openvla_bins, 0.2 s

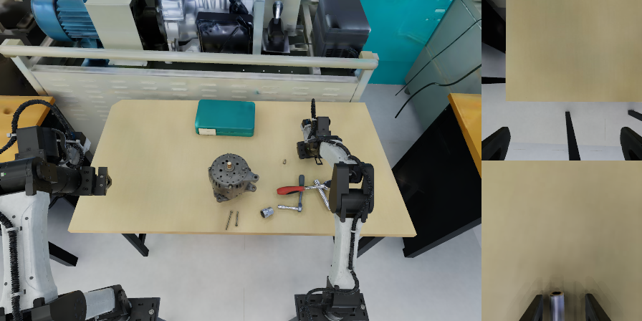R 258 -41 1156, -10 5 99, 98 -15 11, 36. L -390 55 733, 0 11 99, 100 1 0, 94. Camera 948, 1 -56 -83

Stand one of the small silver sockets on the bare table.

128 130 131 128 127 128 97 128 128 128 128 128 128 255
